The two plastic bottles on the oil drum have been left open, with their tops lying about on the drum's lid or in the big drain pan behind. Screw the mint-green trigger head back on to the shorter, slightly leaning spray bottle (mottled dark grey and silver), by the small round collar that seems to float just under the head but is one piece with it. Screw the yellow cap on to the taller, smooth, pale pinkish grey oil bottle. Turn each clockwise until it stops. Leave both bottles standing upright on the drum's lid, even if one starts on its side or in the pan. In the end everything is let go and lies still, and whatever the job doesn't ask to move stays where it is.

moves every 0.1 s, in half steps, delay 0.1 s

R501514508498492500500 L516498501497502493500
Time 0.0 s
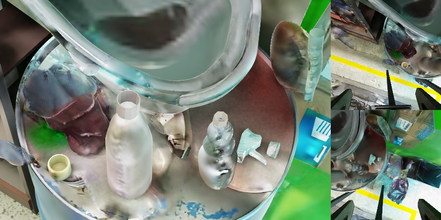C554 R574604337508587549599499485092 L441609362509590542598499481092

R503530516496482503500 L531498502492502487500
R506542523496476503500 L543494504488504480500
R507544527497472505500 L552484508493504475500
R506550531497462505500 L567476508492504469500
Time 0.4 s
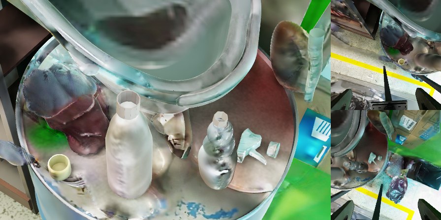C554 R576610339504589546600499494092 L445612362515593534598492480092

R505558538499454504500 L580476505487504464500
R503566540499446506495 L591480507484506460500
R501568538501444506495 L595482509484504458500
R501566536503444506491 L597494508482504459490
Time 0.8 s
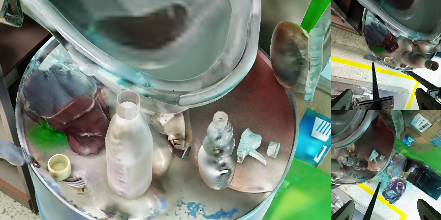C554 R578622345492590542599502516088 L456612363530593523594475479092

R500564535505444505493 L596504511482502459490
R499544527507456505500 L575504508487500466495
R500546524507458505493 L577506510487500466493
R501550528507456505493 L583512509485500464493
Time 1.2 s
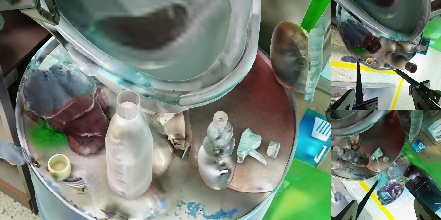C554 R578631350481590538592503539078 L468614364544588516589459481079

R502544522505464505500 L571512507486500470500
R502552522505462505493 L574516506484500468493
R503554526509458504493 L581514509485500464493
R502544522507464507500 L570510505486502470500
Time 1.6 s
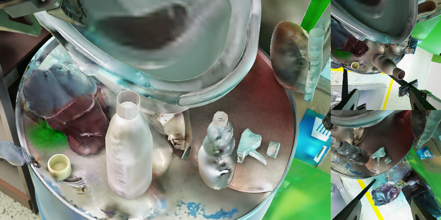C554 R579640354473590534583504556068 L479617367556582512582446482070

R505546526509462504493 L574514502482502469494
R511540537514460501493 L583512507483502464494
R511528535514466501500 L570510503484502470500
R508524531513470502492 L558510497483502473493
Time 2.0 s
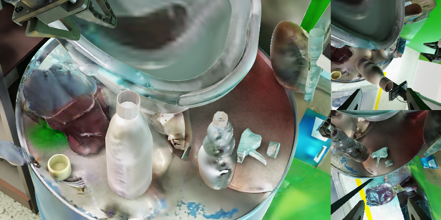C554 R579651356465590527570506571062 L490621369567574507574434485064

R508516533516472501493 L553504500487502474493
R507522535516470501500 L557506501487502474500
R502528532513470502500 L559508499485504474500
R498542535513466504495 L567514502480504471492
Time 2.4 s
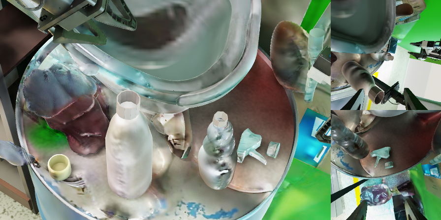C554 R580657359461589523559505580055 L497623371574567505567427487058

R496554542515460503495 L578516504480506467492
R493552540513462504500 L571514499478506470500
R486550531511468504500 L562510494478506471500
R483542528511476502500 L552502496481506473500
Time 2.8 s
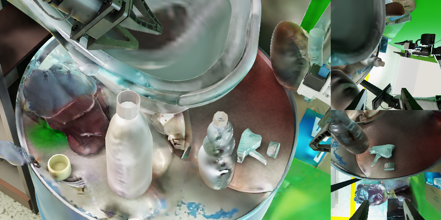C554 R580668361457589517545505589050 L508627374583556500556418489050

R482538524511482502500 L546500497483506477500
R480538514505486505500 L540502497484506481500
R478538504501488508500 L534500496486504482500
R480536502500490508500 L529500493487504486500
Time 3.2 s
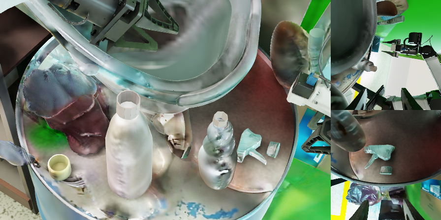C554 R579674364457589516538502592050 L514628375588548498548412492050

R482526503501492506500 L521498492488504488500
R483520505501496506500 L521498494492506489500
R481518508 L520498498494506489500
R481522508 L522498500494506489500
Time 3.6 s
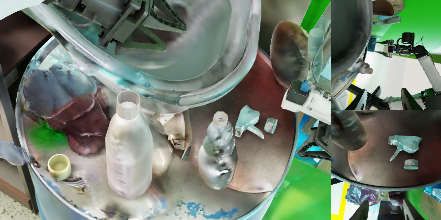C554 R578677364456589516536501593050 L516627376590544496544410494050

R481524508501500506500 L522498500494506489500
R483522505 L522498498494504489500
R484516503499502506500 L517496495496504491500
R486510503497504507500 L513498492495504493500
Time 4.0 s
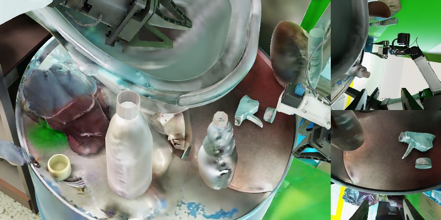C554 R577680365457589516534500594050 L518628377591541496541409494050

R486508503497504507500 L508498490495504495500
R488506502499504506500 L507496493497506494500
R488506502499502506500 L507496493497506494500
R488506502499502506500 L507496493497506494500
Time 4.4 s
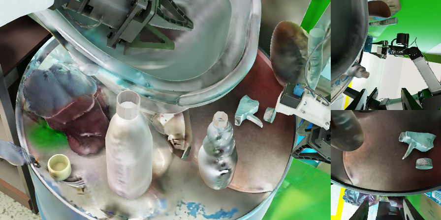C554 R576680365456589516535500594050 L519628377591540495540409496050

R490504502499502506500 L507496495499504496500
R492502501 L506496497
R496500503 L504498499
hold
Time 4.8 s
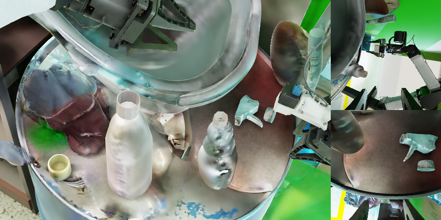C554 R575680365454588516536502593050 L519627376592539493539408495050

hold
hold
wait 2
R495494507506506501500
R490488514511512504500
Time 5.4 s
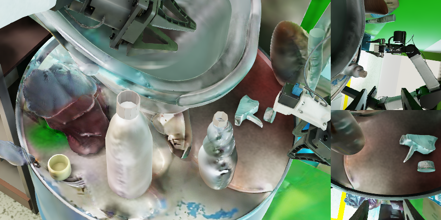C554 R575681366454587517536500593050 L519627376592539493538408495050

R485482515514516508500
R483468517516520509500
R480458526523526514500
R475454531526534518500
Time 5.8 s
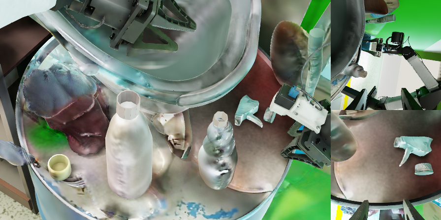C554 R573683369453584528545495589050 L519627376592539493538408495050

R471456530527538523493
R466458525524540528493
R466460523520540531491
R468460524518540533494
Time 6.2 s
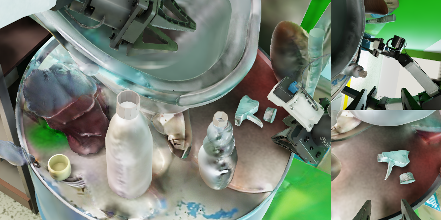C554 R569681374453573551561485578041 L519627376592539493538408495050

R468476524515540536492
R468494522513540536495
R473510517504532530495
R480524512494524523500
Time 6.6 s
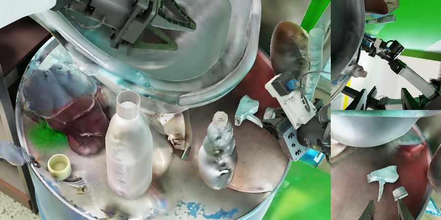C554 R565680380455558568576484563032 L519627376592539493538408495050

R490536510491518516500
R495534507492514510500
R503522504495512505500
R503516504496508501500
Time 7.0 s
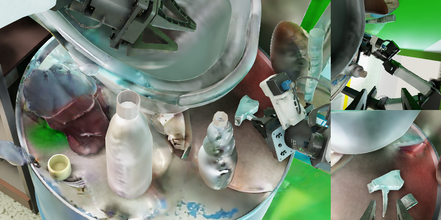C554 R562685382455556570580491559031 L519627376592539493538408495050

R503516504496506501500
R501520506
R502518510
R502514512
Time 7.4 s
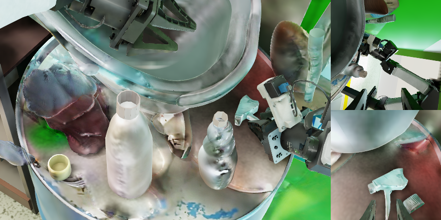C554 R561688382454556569580494559031 L519627376592539493538408495050

R504510511
R508504513501504496500
R510500510501504496500
R512496512503504495500
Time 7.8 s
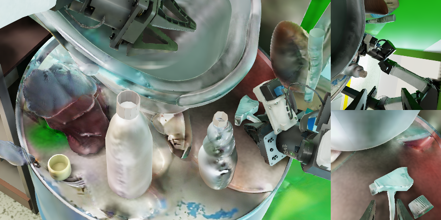C554 R560690382454556568580495559031 L519627376592539493538408495050

R512494512503504495500
R512494512503504495500
R512494512503504495500
R510494510501504496500
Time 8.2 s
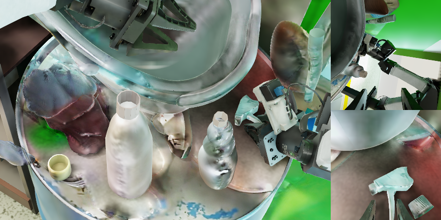C554 R560690382454556569581494559031 L519627376592539493539408495050

R510496508
R508494509
R505496505
R502498502
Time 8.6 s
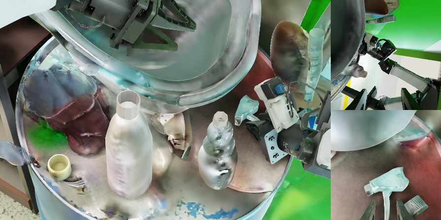C554 R561689384456557570581492558031 L519627376592539493539408495050

hold
hold
R500498500500500500469
R500498500500500500469
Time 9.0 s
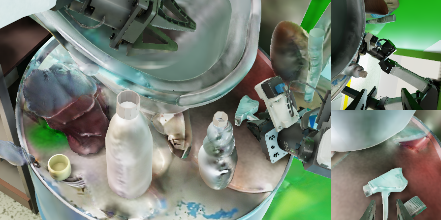C554 R562689384456557570581492558009 L519627376592539493539408495050

R500498500500500500491
R500498500500500500492
R500498500500500500492
R500498500500500500492
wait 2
R500480502502500500492 L502494510503498504500
R500464502 L503490518505496507500
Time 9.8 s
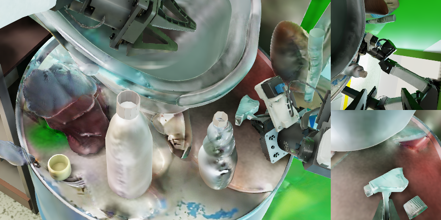C554 R562689384456557569581492558008 L519628376592539494539408495050

R501448482503500506492 L508490519505496507500
R504432467504502511492 L509492517507498507500
R507420452508504519492 L508498511503500506500
R513420441511506526492 L508502509503500506500
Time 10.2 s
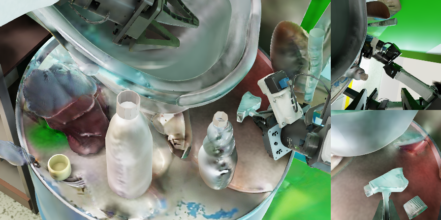C554 R562681381455555570582495557008 L521628378590543495542410496050

R511428441511506528492 L505500507503500506500
R501426441512506532492 L507496507
R495420442515506536492 L508496509503502504500
R493432450512504532492 L505496507
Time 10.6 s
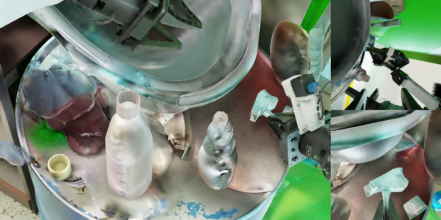C554 R564670373453544576586502552008 L522629379589545495545411497050

R481430455511502537492 L507498507501500504500
R471426457510502541492 L509498504499500504500
R473438462507502535492 L509496502
R460442469503498538492 L509498502
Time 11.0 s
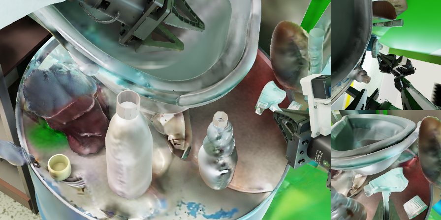C554 R562658368449531580586511550008 L523631379588547494547412498050

R446446473501496538492 L511500502498500502500
R436448473499494539492 L513502502
R429448481497494539492 L518506501498500500500
R435456488497498537492 L518506499496500501500
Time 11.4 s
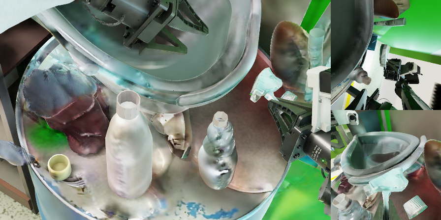C554 R555649367444518581583521552008 L525632379588548493548412499050

R443464490494500536492 L518508499
R466482492491504528492 L512506500
R477486496492506522492 L511504502
R479484498495504517492 L508504500
